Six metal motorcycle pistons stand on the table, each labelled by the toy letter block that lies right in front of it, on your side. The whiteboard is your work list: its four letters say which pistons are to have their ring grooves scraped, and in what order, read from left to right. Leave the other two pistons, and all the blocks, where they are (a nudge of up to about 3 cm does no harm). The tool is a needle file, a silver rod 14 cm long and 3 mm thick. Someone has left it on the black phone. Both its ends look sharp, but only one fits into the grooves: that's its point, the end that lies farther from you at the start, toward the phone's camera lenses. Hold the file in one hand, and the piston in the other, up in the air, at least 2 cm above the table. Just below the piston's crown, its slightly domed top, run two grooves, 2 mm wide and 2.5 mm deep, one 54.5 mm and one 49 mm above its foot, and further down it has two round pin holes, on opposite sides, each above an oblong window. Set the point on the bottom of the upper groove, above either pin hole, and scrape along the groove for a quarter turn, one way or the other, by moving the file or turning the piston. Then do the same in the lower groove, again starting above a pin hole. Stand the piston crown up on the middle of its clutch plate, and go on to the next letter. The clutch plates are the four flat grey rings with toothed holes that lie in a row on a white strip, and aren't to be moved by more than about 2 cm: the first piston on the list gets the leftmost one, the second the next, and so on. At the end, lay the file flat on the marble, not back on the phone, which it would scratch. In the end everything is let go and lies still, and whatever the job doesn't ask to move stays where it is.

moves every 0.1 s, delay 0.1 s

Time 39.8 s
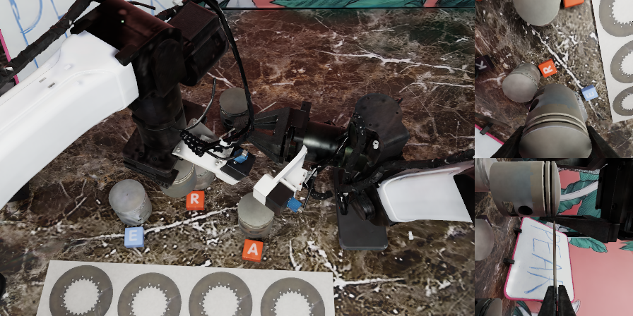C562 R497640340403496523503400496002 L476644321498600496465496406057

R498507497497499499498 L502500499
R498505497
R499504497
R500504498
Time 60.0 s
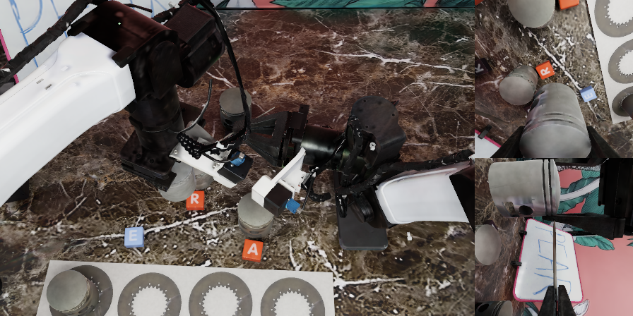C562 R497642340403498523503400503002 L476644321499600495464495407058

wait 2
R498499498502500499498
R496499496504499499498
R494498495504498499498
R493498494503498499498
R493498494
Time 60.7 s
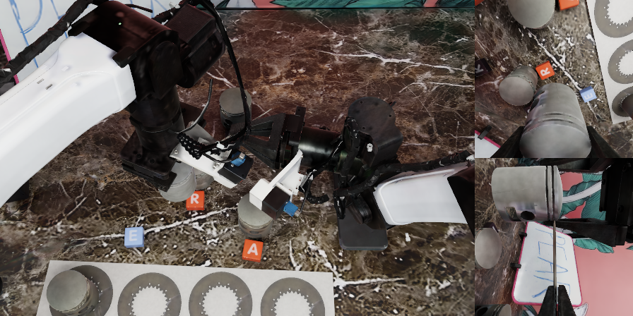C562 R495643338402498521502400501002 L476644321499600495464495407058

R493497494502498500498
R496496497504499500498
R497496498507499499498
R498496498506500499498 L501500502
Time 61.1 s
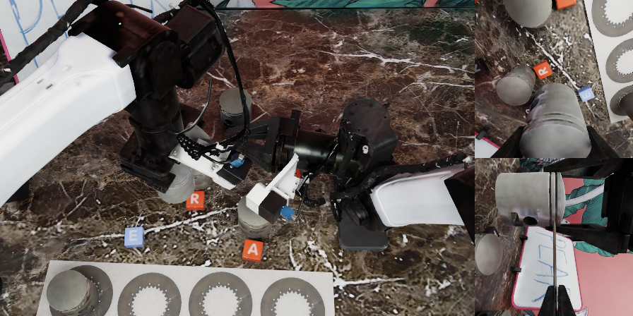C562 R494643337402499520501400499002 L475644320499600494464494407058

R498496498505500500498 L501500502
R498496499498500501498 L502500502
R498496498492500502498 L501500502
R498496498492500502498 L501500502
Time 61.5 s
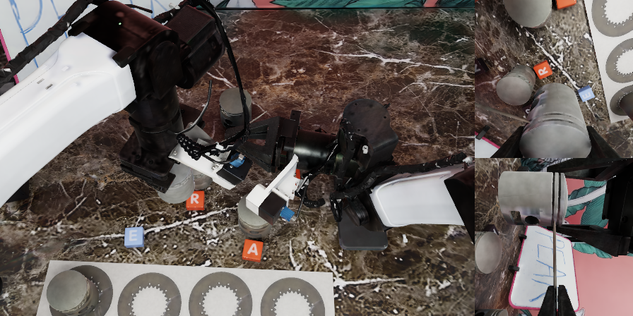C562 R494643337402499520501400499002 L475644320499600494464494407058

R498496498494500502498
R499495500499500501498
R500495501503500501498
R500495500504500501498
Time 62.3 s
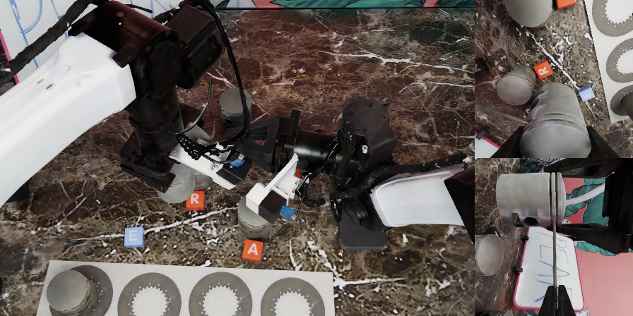C562 R494643337402499520501400501002 L475644320499600494464494407058

R500495500
R500496500
R500496500
R500497500
hold
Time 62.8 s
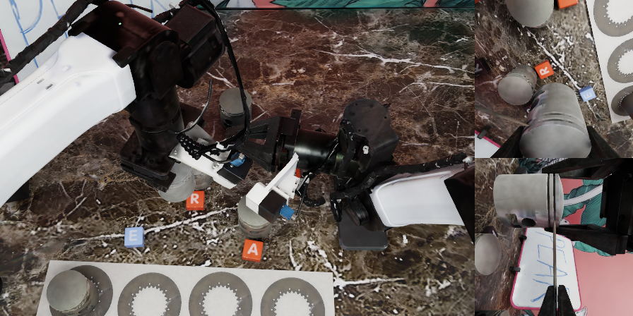C562 R494642337402498520502400499002 L476644321500600495464495407058

L498500497
L499500497
L499500497
R498499499 L498500497
R497499497501499499498 L499500497
R497499497 L499500498499489501490
R497499498 L499500498499477501490
R498499498 L499500499499459500490
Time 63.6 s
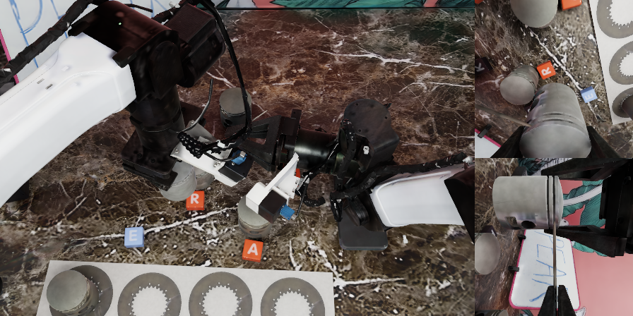C562 R494642337402498520502400499003 L476644321500600495470495405058

R498499498 L500500499499445500490
R498500498 L500500499500436500490
R498500498 L499500500500431501490
R498499498 L499500500500429501490
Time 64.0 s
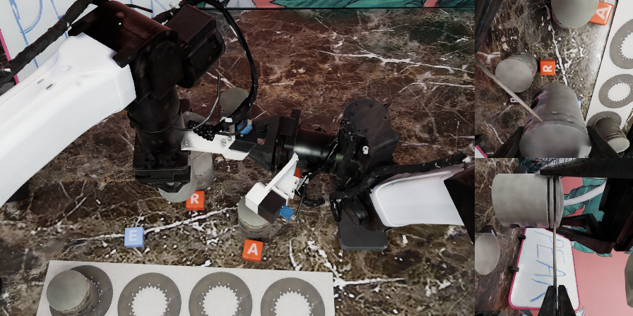C562 R494642337402498520502400498003 L477644320502600495523494403058

R499499498 L499499500500428501490
R499499498 L499499501500427501490
R500499498 L499499502501427501490
L499499503501435501490
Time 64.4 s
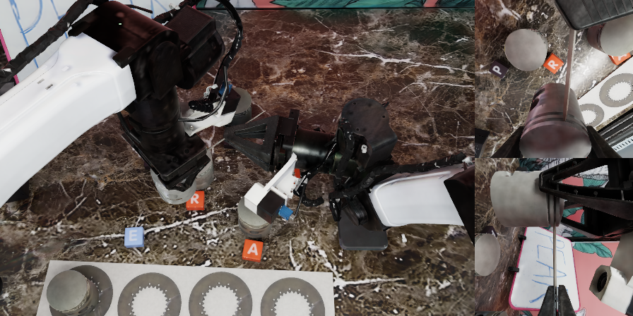C562 R493642337402499520501400499003 L477644320504600496579494440058

L499499503501443501490
R501499500 L499499504502461501490
R502499501 L499499504502476501490
R502499501 L499499505503487501490
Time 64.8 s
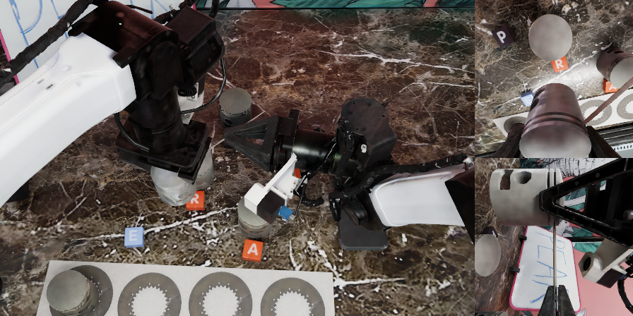C562 R493642337402499519501400499003 L478644320504600496598495479058

R502499501 L499499505503493501490
R502499502 L499499505503495501490
R502499502 L499499505503497501490
R502499502 L499499505503498501490
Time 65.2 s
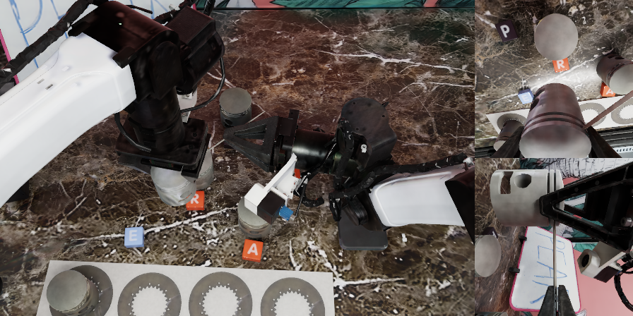C562 R493642337402499519501400499003 L478644320504600497599495485058

R502499502 L500499505
R502499501 L500499504
R501499501 L500499503
L499499502
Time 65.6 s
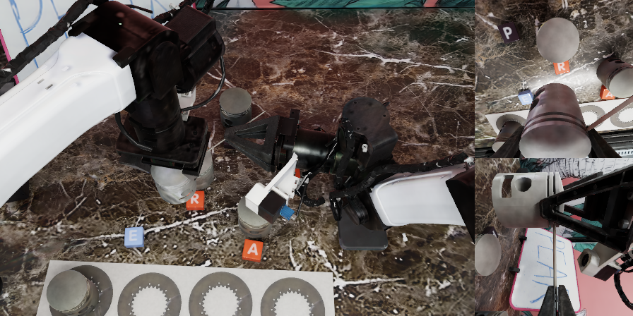C562 R494642337402499519501400499003 L478644321504600499599496486058

hold
hold
hold
hold
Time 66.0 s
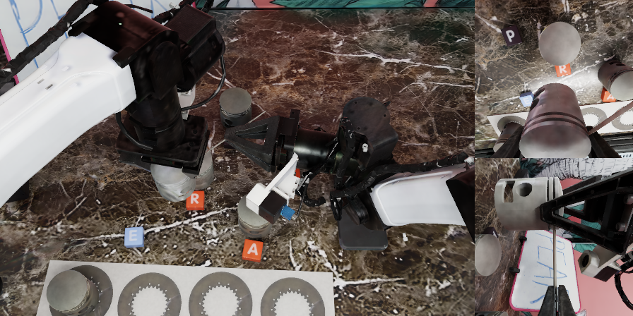C562 R494642337402499519501400499003 L478644321503600500599497486058

hold
R508499508500504501498
R515499515500506501498
R513499513500506501498
R510500510500505500498 L499500497
R505501506505503499498 L498500496498515501490
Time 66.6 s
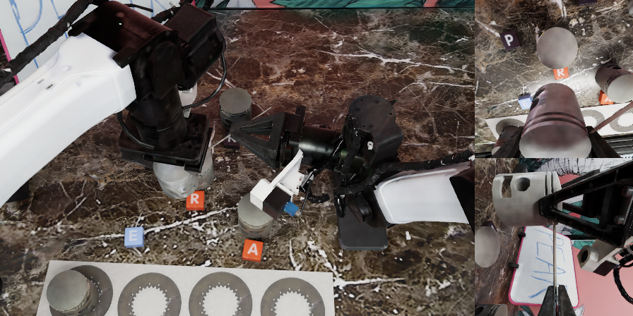C562 R496642339402498521502400498003 L479644322505600501599495486058

R504502504509503497498 L498500496498529502490
R503502504509503498498 L497500496498551502490
R503502504506503498498 L498500496499566502490
R503502504503503499498 L498500497499577502490
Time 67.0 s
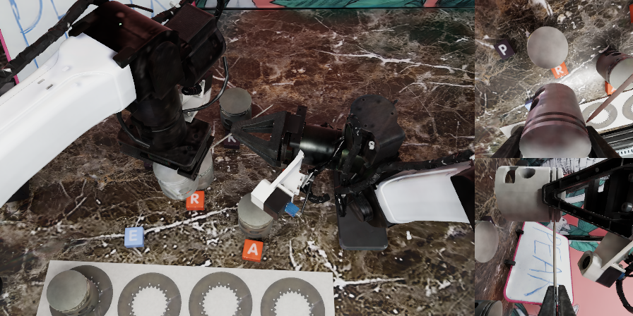C562 R496641339402498521500400491003 L478644322505600499587495451058

R503503504501503499498 L498500497499583502490
R503502504 L498500498499585502490
R503502504 L497500498499587502490
R502502502500502499498 L497500498499578502490
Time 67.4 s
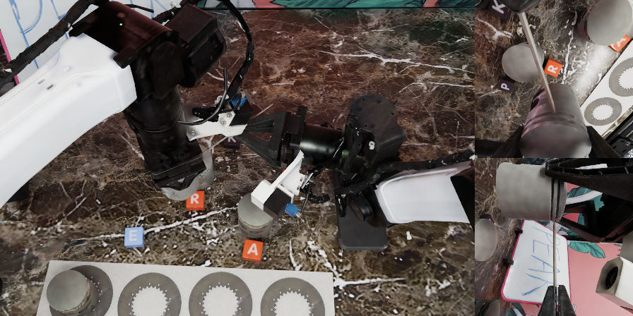C562 R496641339402498521500401489003 L477644321503600496526496404058

R500502500 L497500498499568502490
R498503498499500499498 L497500498499546501490
R497503497 L497500498499528501490
R498503498 L497500498499515501490
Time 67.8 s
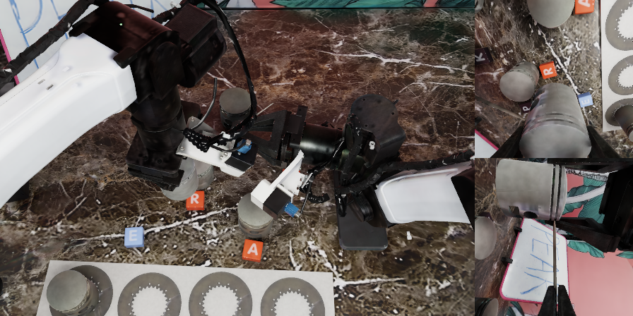C562 R496641340402498522500401488003 L477644321501600496474496404058

R499503498 L497500498499508501490
R499503498 L497500498499504501490
R499503498 L497500498
R499503498 L498500498
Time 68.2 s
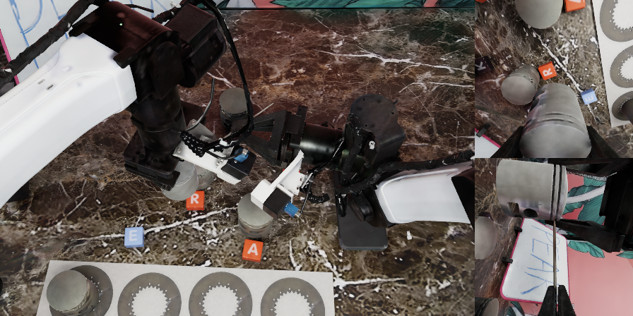C562 R496641340402498522499401488002 L477644321500600496467496406058

R499503498 L498500498
R499503498 L498500498
R499503498 L498500498
R499503498
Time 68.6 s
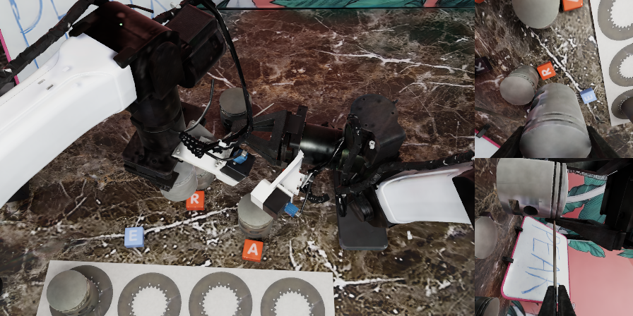C562 R496641340402499522499401489002 L476644321500600495467495406058

R499502499
R499501499
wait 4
R498500498501499500498
R495500496502498500498
R493500493502497500498
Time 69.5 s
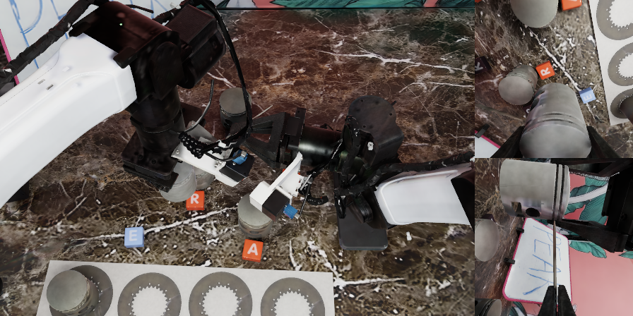C562 R496642339402499521499401489002 L476644321499600495467495406058

R492500492502497500498
R494500495504498500498
R497500497506498499498
R498500498506499499498 L502500502
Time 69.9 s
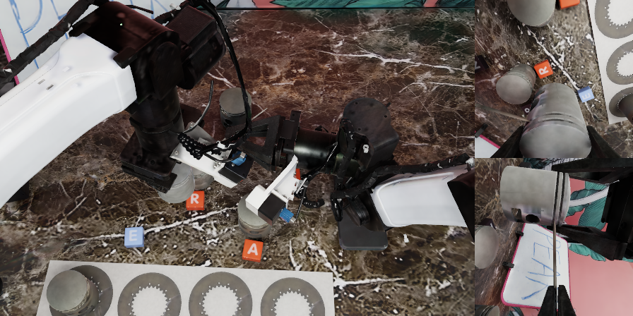C562 R494642338402499520498401487002 L475645320498600494467494406058

R498500498505499500498 L502499502
R498500499497499501498 L502499501
R499500499491499502498 L502499501
R499501500491499502498
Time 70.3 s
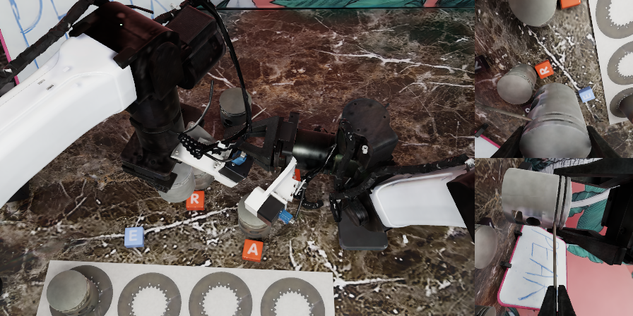C562 R494642337402499520498401487002 L476644320499600495467495406058

R499500500494499502498
R501500501499500501498
R502499502503500500498
R502499502503500500498
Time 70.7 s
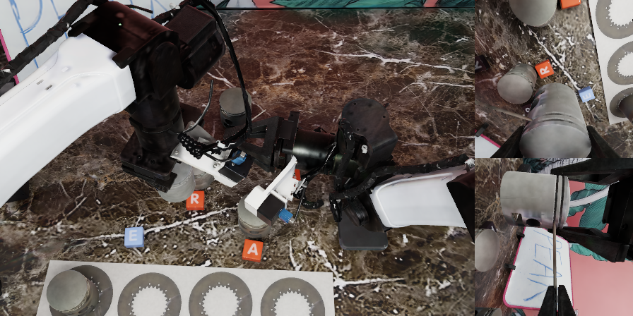C562 R494642337402499520499400491002 L476644320499600495467495406058

R501499502503500500498
R501499502
R502499502
R501499502
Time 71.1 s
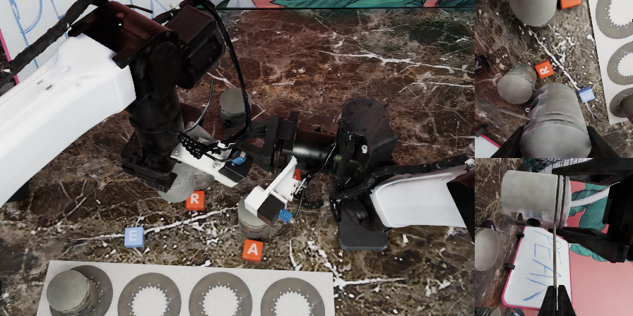C562 R494642337402499520499401489002 L476644320499600495467495406058

R501499502
hold
hold
hold
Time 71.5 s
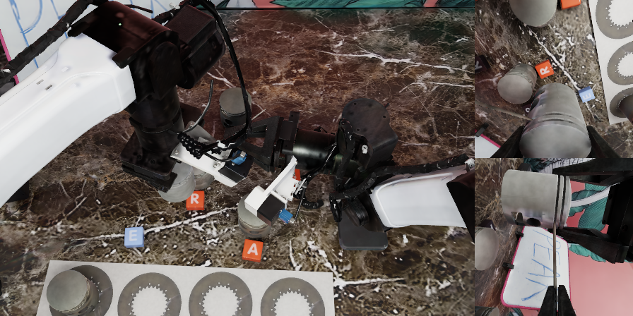C562 R494642337402499520499401488002 L476644321499600495467495406058

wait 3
R498501499
R497501498499499500498
R498501498 L500501500499488500490
R498501499 L500501500499476500490
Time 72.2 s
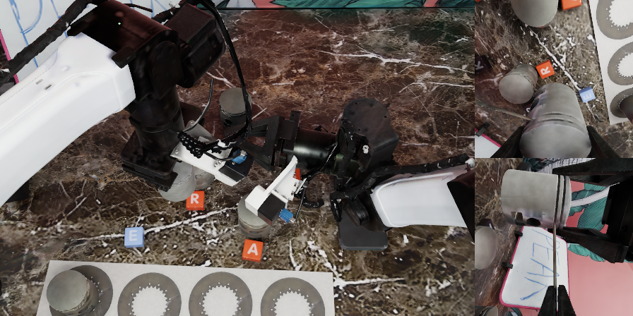C562 R494641337402499520499401488003 L476644320499600495469495405058

R498501499 L500502500500459500490
R498502499 L501502501500446501490
R498502498 L500502501500437501490
R498502498 L499502502500432501490
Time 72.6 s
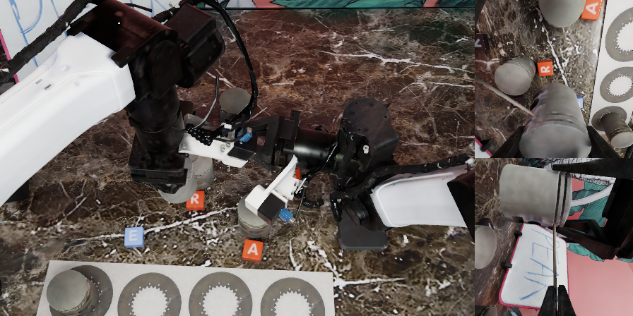C562 R494641338402498520499401487003 L477644320502600494512494401058

R498502498 L498502502500430502490
R498502498 L498502502500429502490
R498502498 L498502503501429502490
R499502498 L498502503501428502490
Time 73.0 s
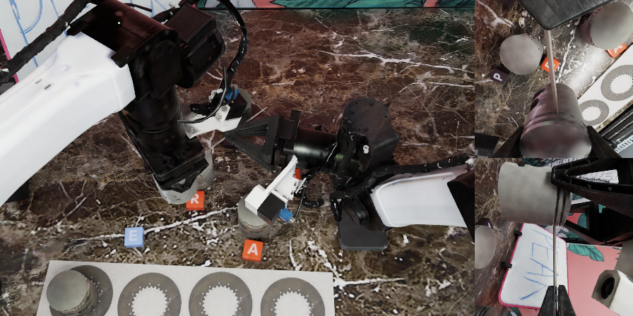C562 R494641338402498520499401487003 L478644319505600495571493430058

R499502499 L497502504501436503490
R499502499 L497502504501443503490
R500502500 L497502505502462503490
R501502501 L497502505502477503490
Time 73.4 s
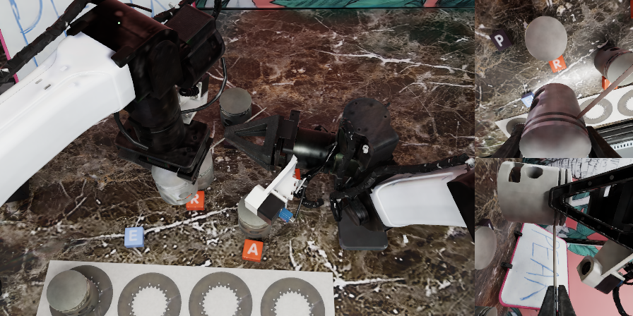C562 R494641338402498520499401488003 L478644320505600497598494479058

R501502501 L497502505502488503490
R502502501 L497502506503494503490
R502502501 L497502506503497502490
R502501501 L497502506503498502490
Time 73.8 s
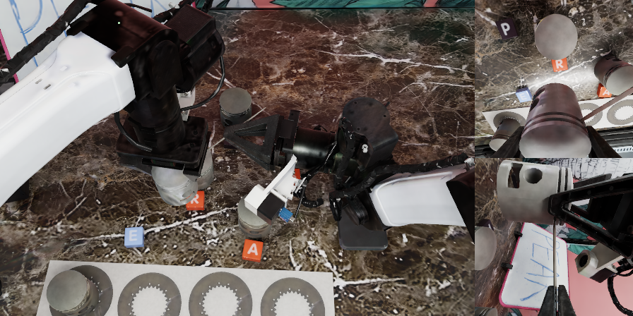C562 R493641338402498520499401488003 L478644320505600497599495488058

R502502501 L498502505502499502490
R502502501 L498502505502500502490
R502501501 L498502505
R502501501 L499502504
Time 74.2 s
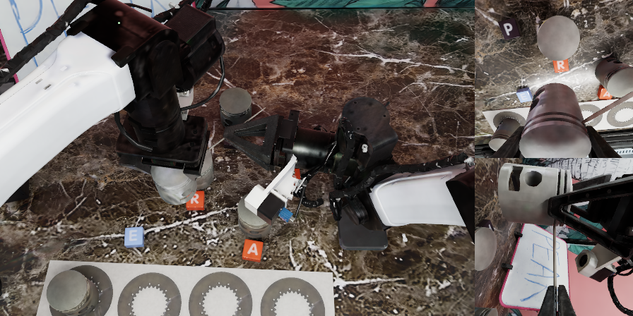C562 R493641337402498519499401489003 L478644320504600498599496489058

R502501501 L500502502
hold
hold
hold
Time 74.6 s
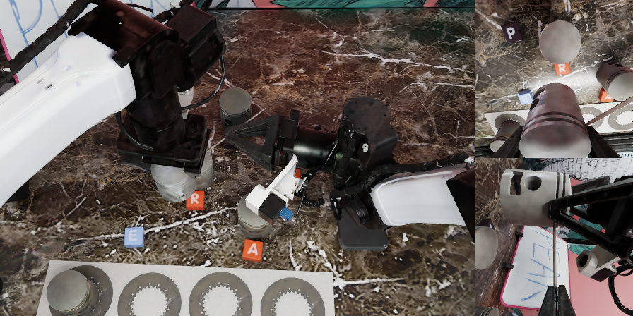C562 R494642338402499519499401489002 L478644321504600499599496489058

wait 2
R507500506500503500498
R513500512500505500498
R532500527500510500498
R548500540499516501498 L498501497
R565500550495521502498 L494500487
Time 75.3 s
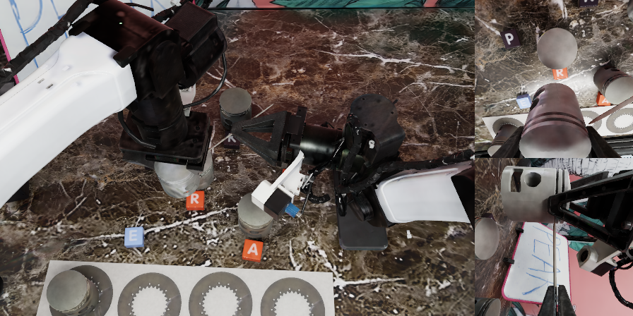C562 R501642343403499525498401489002 L479644323505600502599495489058

R572500551492523504498 L492500478
R567499542490521505498 L485500455
R560499534490518506498 L481493437
R543499523492513505498 L477488423
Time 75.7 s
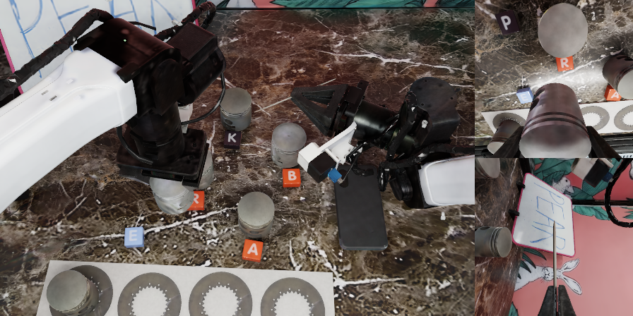C562 R524642358412499547500400497002 L475648312501600496599498487058

R530499515494510504498 L476487420503498497490
R516499509497506503498 L478507430502497498490
R508499505498504502498 L481526440501496499490
R505499504499503502498 L488543462500495500490
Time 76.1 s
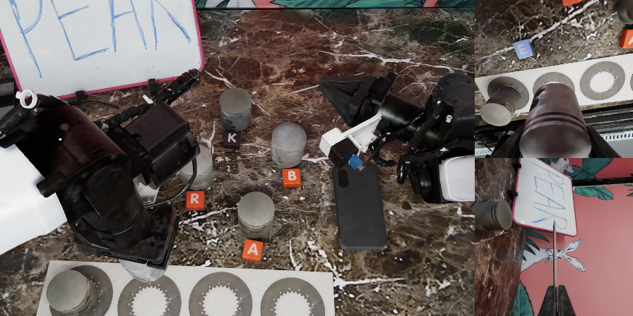C562 R531642361414499552502400501002 L467649287503600499599497484058

R505498504499503501498 L495550480501495499490
R505498504500503501498 L502542496503495497490
R505498504500503501498 L505533503504496496490
R505498504500503501498 L507520505504497496490
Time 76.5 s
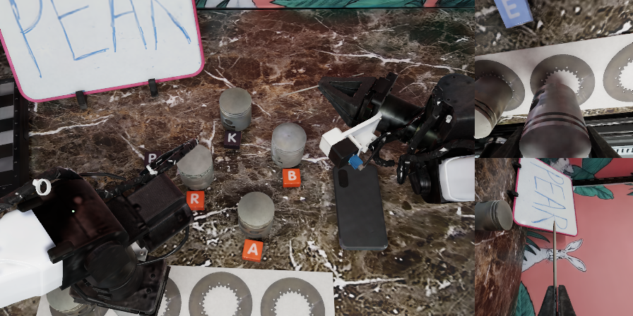C562 R531642361414498552503400502002 L464664281501600497599499487058

R504498503 L505513504503498497490
R502499502 L502508502
L499505499
L497503498
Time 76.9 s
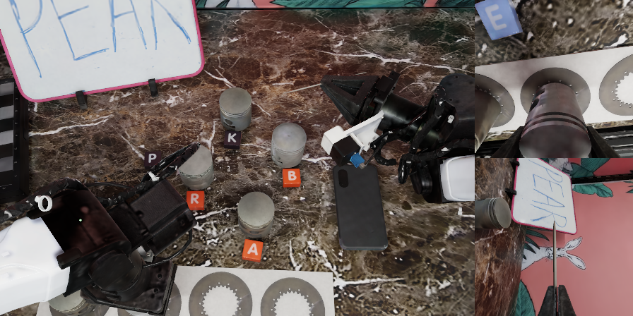C562 R532642361415498553504400502002 L467667283505600500599496488058

L496503497
L495503496
L495503496
L495502496
